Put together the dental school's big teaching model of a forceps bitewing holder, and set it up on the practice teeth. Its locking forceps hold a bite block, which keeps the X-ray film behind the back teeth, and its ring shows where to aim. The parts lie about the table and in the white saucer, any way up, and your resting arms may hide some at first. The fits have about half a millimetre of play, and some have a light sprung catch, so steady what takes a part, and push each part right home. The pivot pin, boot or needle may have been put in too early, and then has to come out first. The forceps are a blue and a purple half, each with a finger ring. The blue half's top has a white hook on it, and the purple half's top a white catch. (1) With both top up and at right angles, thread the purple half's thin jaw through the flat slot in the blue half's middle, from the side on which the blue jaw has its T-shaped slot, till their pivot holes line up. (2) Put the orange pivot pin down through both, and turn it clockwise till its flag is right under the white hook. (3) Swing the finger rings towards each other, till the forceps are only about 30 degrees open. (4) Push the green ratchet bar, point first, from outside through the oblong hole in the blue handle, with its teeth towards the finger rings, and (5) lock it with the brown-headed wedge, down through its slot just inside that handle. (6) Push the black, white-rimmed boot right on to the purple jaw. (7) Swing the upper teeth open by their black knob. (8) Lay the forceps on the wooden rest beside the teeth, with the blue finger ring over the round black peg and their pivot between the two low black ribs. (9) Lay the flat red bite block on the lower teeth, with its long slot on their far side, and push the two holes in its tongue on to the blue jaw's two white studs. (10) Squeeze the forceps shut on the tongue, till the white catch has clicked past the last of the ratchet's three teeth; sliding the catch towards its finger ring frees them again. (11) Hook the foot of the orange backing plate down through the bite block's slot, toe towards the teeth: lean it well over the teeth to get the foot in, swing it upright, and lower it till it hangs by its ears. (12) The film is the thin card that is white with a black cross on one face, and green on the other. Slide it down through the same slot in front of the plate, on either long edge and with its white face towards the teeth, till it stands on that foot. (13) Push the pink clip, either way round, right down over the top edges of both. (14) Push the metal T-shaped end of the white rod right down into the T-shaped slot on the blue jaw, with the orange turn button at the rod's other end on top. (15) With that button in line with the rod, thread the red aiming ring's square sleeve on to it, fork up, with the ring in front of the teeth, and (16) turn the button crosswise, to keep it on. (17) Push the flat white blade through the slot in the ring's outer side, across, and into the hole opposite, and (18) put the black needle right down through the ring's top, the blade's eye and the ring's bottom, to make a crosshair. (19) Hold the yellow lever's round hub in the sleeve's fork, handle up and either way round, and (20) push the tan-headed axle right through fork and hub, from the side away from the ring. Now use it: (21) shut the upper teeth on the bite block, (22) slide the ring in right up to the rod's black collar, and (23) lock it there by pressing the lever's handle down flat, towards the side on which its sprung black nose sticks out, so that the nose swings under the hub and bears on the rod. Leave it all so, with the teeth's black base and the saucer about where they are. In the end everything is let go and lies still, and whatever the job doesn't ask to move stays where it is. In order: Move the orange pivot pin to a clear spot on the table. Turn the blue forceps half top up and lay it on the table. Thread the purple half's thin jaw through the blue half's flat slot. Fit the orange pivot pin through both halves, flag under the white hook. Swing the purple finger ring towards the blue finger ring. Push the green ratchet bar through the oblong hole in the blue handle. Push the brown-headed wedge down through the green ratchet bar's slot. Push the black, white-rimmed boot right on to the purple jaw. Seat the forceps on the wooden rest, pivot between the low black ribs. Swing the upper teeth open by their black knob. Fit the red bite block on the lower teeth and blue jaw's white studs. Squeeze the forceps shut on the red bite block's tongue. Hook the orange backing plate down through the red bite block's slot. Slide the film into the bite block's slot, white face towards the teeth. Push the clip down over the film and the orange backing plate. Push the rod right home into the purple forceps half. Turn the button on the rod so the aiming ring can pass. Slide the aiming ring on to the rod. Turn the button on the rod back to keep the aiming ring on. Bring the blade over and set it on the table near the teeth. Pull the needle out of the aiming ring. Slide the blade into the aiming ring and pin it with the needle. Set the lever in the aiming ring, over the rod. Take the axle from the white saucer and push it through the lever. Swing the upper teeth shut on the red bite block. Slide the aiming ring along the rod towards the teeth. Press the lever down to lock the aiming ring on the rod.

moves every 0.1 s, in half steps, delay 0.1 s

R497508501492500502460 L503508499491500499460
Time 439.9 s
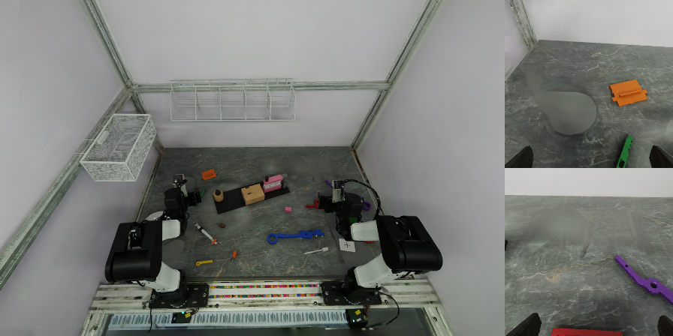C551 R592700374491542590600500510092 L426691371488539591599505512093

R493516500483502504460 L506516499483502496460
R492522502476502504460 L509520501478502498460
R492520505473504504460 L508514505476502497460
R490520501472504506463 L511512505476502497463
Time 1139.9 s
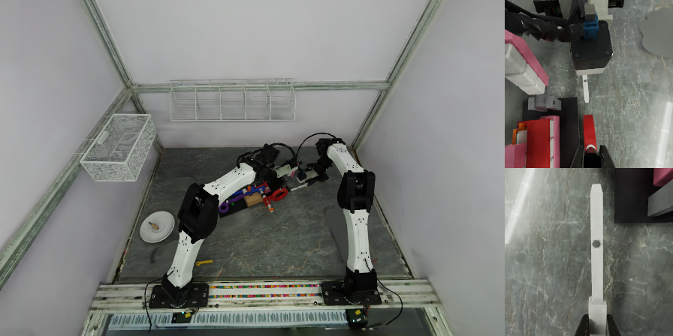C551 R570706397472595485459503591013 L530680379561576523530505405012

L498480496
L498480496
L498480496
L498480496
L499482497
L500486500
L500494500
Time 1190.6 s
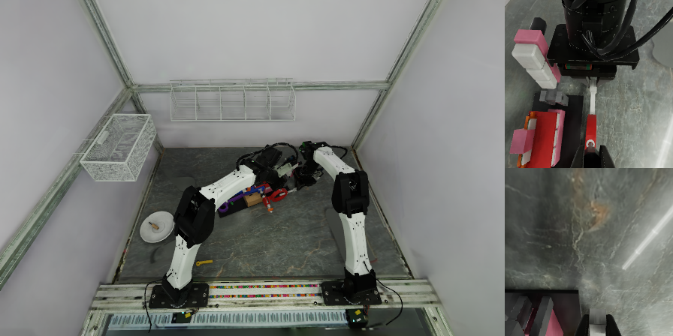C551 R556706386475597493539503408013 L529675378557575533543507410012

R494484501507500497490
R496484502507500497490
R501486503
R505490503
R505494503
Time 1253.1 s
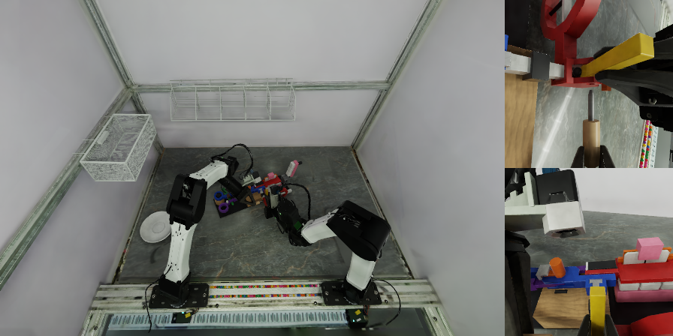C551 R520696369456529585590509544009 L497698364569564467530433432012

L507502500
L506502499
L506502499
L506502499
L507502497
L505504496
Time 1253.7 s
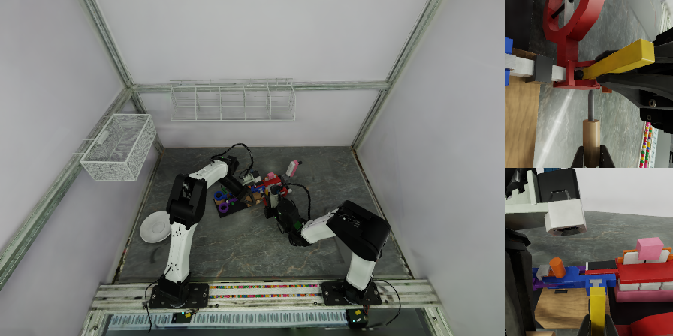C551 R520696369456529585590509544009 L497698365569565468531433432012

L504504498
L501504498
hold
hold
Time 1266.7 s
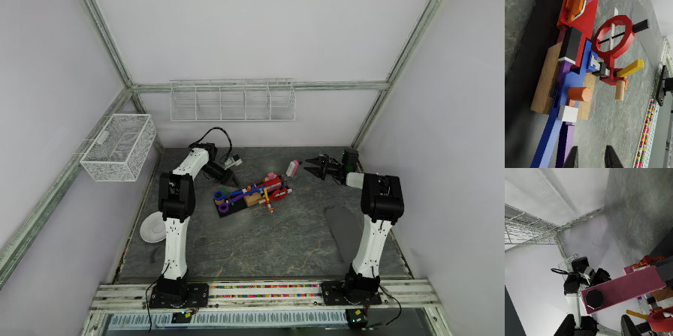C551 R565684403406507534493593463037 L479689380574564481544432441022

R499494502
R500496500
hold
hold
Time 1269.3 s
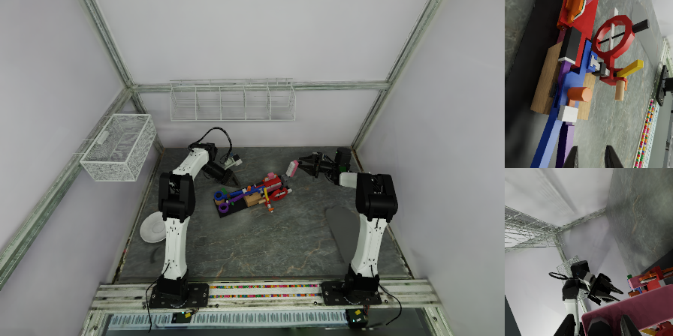C551 R557684406406507534494593465037 L479689380574564481544432441022

hold
R501502498499498502472
R501502498499498502472
R499500497499498502486
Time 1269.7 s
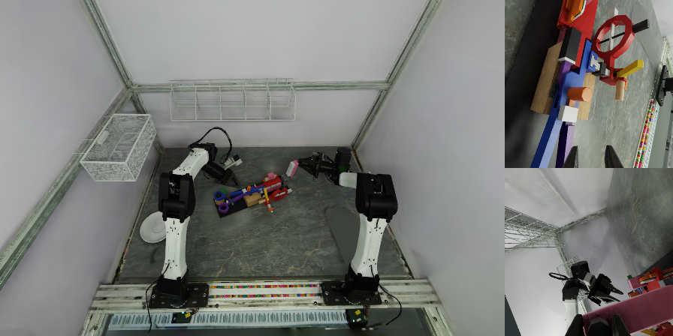C551 R557684406406506534493593465018 L479689380574564481544432441022

R501500498500498500492
R501500498500498500492
R501500498500498500492
R496506495501500491490
R492512490503500481490
R490518486504502472490
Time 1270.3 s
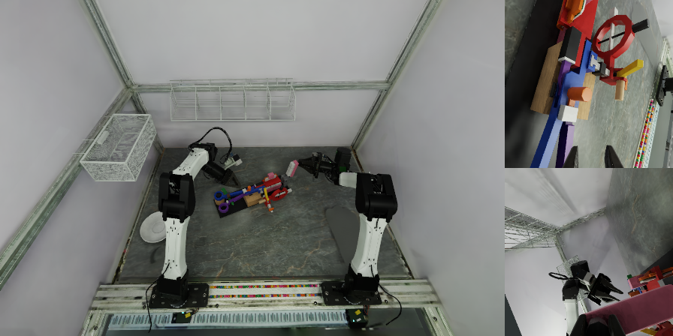C551 R557684406406508533495593465018 L479689380574564481544432441022

R487526482504504464490
R482514484510506462490
R478504486515506458490
R473502483517506451490
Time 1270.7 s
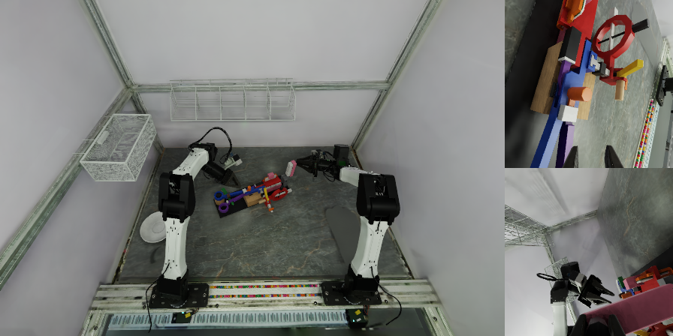C551 R554682405408518534507595470018 L479689380574564481544432441022

R471504482519506448490
R469504482521506445490
R469504485521506445490
R469506485520506444490
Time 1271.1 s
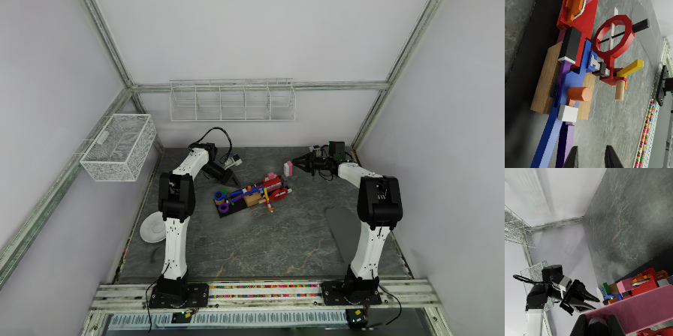C551 R549679403413533537527594480018 L479689380574564481544432441022

R471508486520506444490
R471510486520506444490
R473512487521508445490
R474514488521508445490
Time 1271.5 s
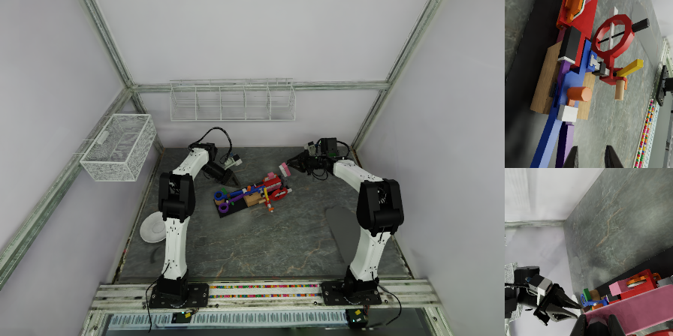C551 R543678400422548541548587489018 L479689380574564481544432441022

R477514488521508445490
R479516489520508446490
R480518490522508447490
R482520491521510449490
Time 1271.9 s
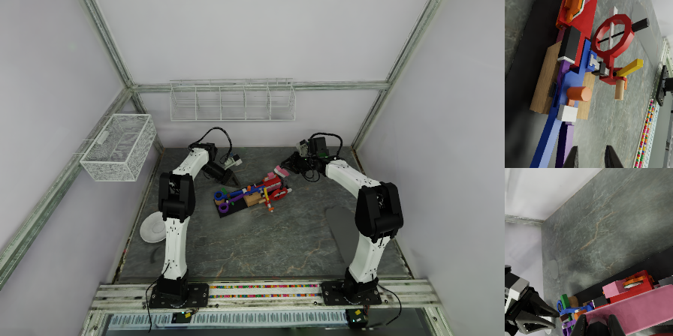C551 R536679398435560547567574498018 L479689380574564481543432441022

R484520492521510449490
R487520491521510449490
R490522494521510452490
R493522493521512452490
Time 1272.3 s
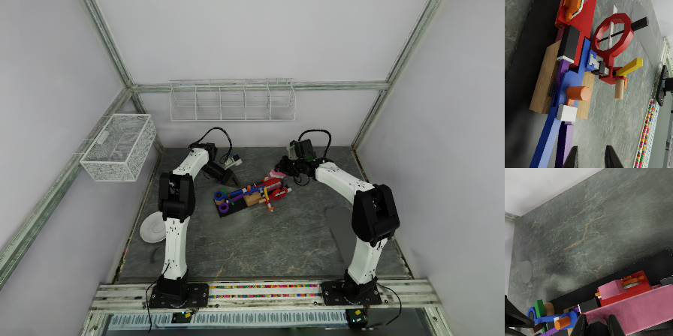C551 R530681395450568553583556506018 L479689380574564481543432441022

R494522494521512452490
R493522493520510454490
R493522493520510458490
R494520494518508461490
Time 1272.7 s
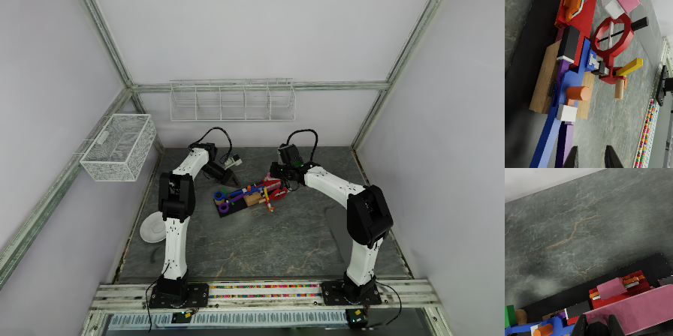C551 R525684393465572560593536510018 L479689380574564481543432441022

R496520495517508466490
R498520496516508468490
R499518497515508469490
R504512498513506475490
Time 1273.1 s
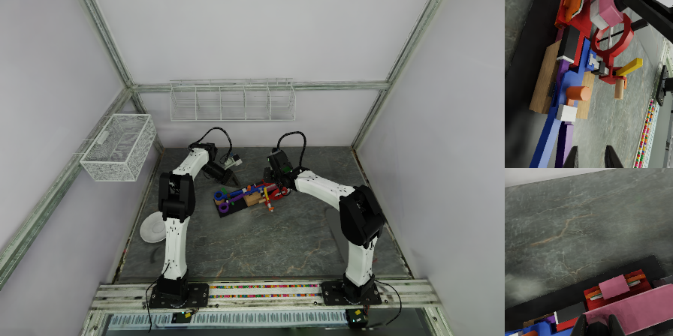C551 R522688392477572565597520512018 L479689380574564481543432441022

R504510498510506480490
R504508498507506485490
R502508497507504485490
R500510496506504487490
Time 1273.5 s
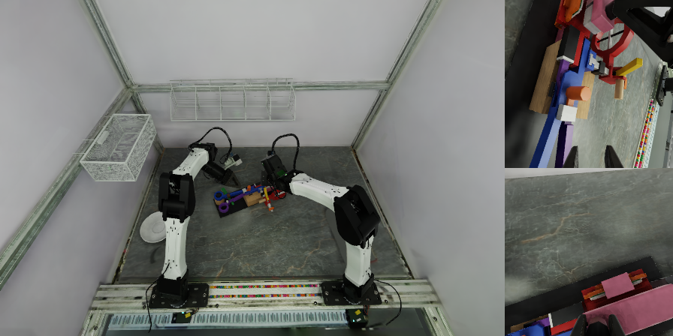C551 R521690391482572567598513513018 L479689380574564481543432441022

R500510496506504487490
R502508497505504492490
R505504496504504493490
R505502496
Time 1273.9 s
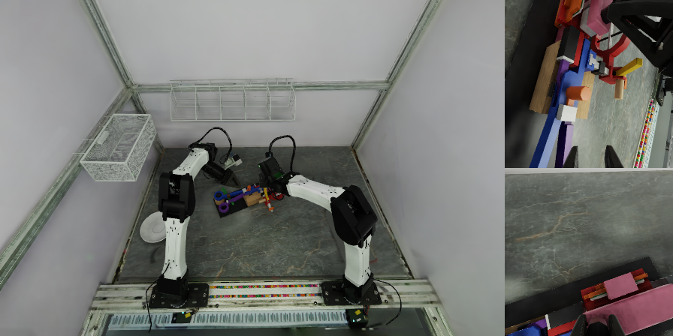C551 R521691391485571569599508513018 L479689380574564481543432441022

R505502496
R505502496
R505502496
R507500497
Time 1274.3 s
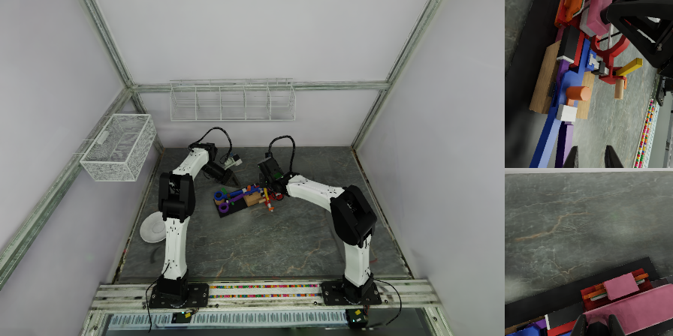C551 R521691391486571569599507513018 L479689380574564481543432441022

R507500497
R507500497
R507500497
R506498499
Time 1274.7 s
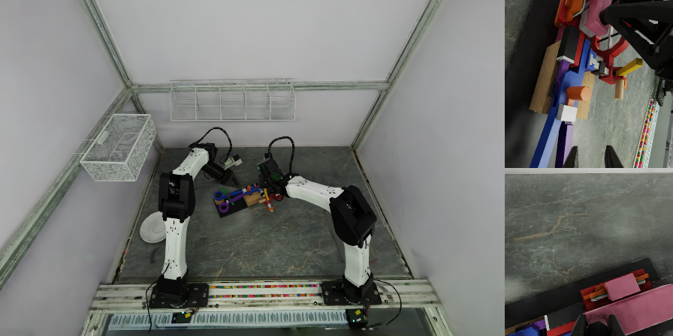C551 R520691391486570570599507513018 L479689380574564481543432441022

R506498499
R506498499
R506498499497502501515
R506498499497502501515
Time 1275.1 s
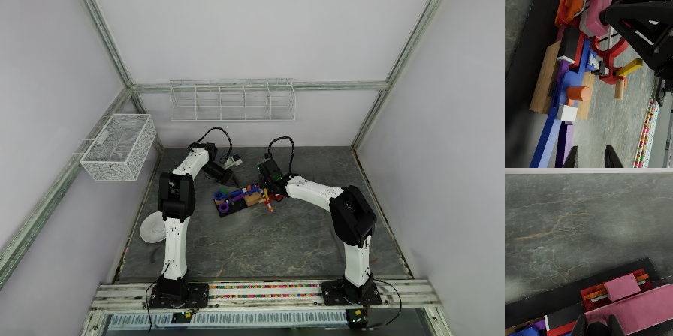C551 R521691390487570570599507512020 L479689380574564481543432441022

R506498499498500499512
R499494502
R497492505
R495492504
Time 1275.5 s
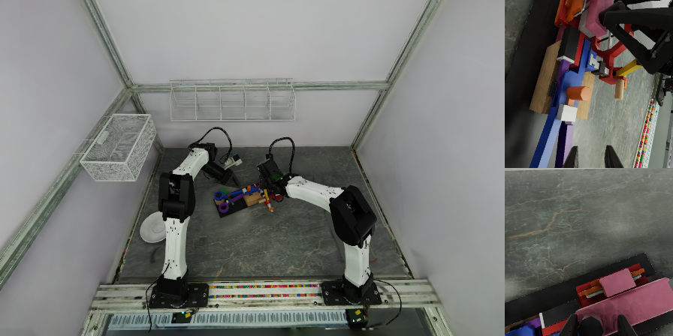C551 R522692390489571569599506510031 L479689380574564481543432441022

R499486494
R501482484500498500500
R503478481
R502464475
R498454470503498502500
R499464476
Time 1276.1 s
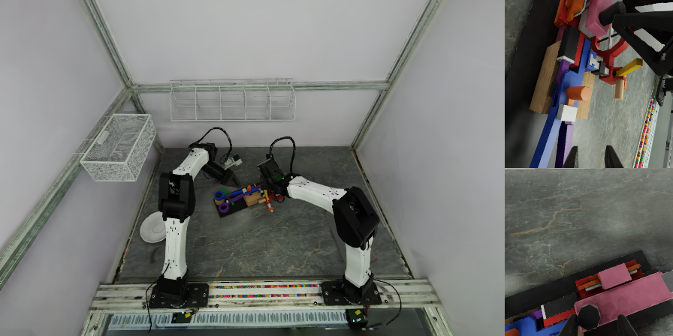C551 R522689387488572569599506511031 L479689380574564481543432441022

R501476484
R503490492
R503498495
R502498497
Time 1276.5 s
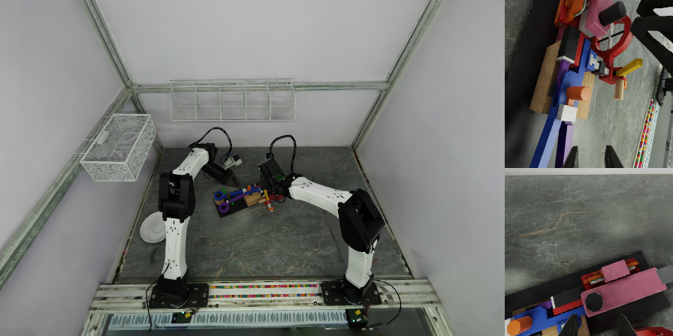C551 R522686385487571569599506512031 L479689380574564481543432441022

R502496497
R501496498
R499496497
R498494499
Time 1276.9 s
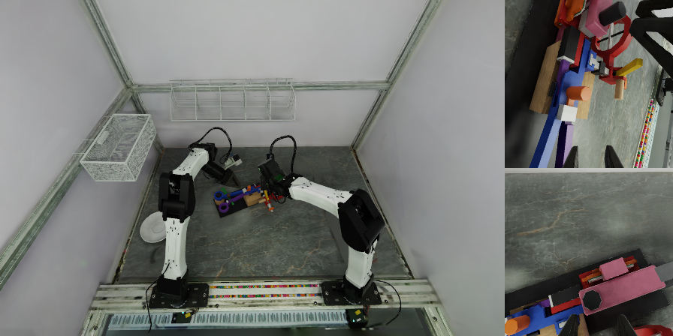C551 R522686385488571569599506511031 L479689380574564481543432441021

R498494499
R500496500
hold
hold
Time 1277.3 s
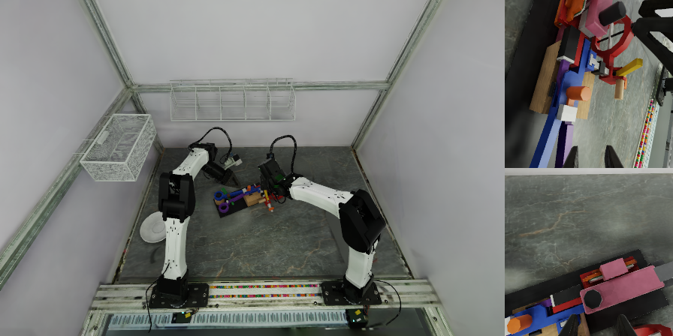C551 R522686385488571570599506511031 L479689380574564481543432441021

hold
R500494488493490496468 L488496504502494508500
R501488477488480490468 L477492507506490516500
R501482465481470485488 L467488510509486523500
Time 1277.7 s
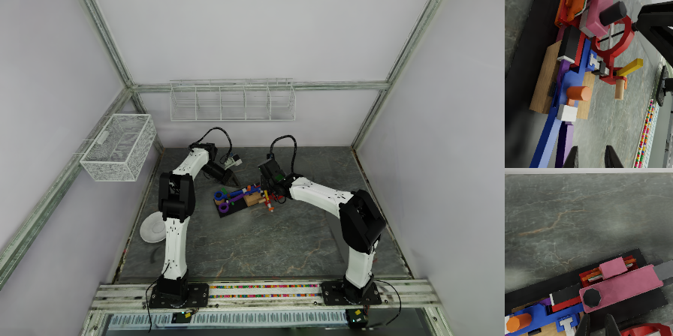C551 R523686384488572568599505513000 L479690379574565481545432442022

R499476461479466484500 L461478513515484529500
R495470463481460485500 L448456514523482534500
R492472464483456486500 L438446512526478538500
R495484459479452484500 L435438508527478536500
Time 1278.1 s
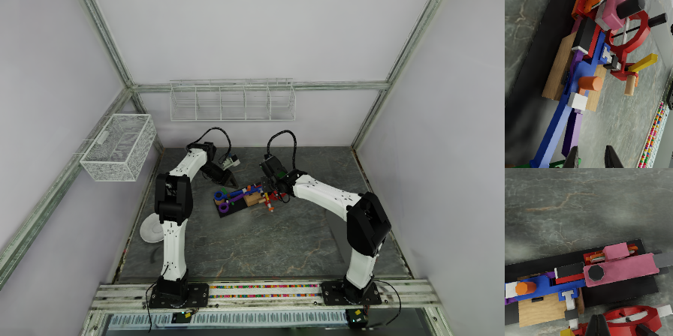C551 R523682378483579559596499528000 L475687378566574489556441442022

R497492453476448482500 L439436506527478532500
R500502452477448480500 L454456509521484523500
R501506451477448480500 L469476508513490518500
R501510451476448482500 L478490512509492513500
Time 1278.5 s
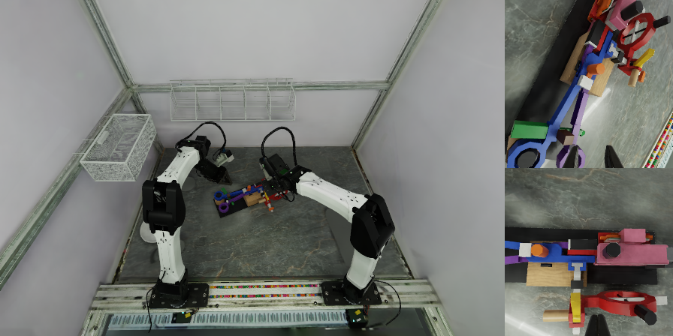C551 R523682372480586546587494549000 L470678377559581500565452441022

R500510452476448482500 L484494511506494509500
R498514458476450485500 L484494511506494509500
R496524462478452486500 L486492510507496507500
R496536469481462488500 L487492509506496506500
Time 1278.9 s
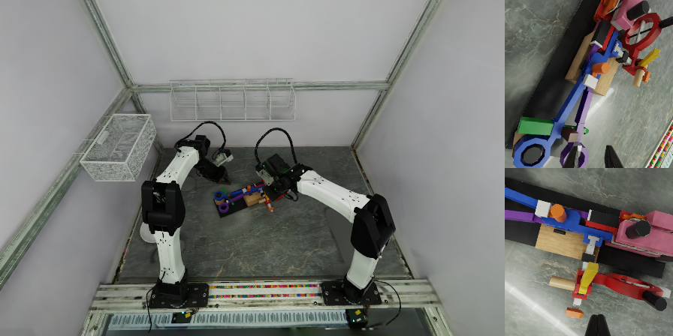C551 R524682367479592534573492568000 L469679378557582501567454442022

R496542476483470489500 L491490506505498503500
R497546482484476492500 L495488504
R497552482484480492500 L498488503
R499552483485484493500 L501490503
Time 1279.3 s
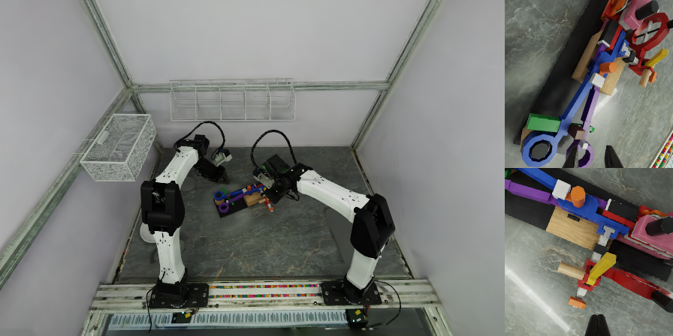C551 R523684365479593529565492576000 L467678378555583502569456442021

R499552483485488493500 L502492501
R497550486484488495500 L502494501
R496548488486490496500 L502496501
R496546488486490496500 L502496501
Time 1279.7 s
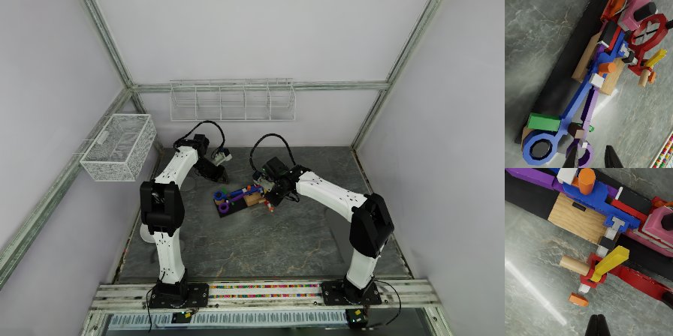C551 R524687364480595526562492578000 L467678378555583503569456442021

R496540488488492497500 L502496501
R495534492489494498500
R494532494489494498500
R494530494489494498500
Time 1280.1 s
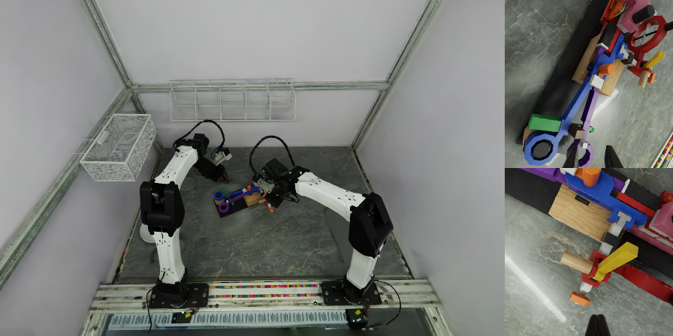C551 R525688363481595524561492579000 L467677378555583503569457442021

R494530494488494500500
R493530496488494500500
R493524496491496499500
R497512498
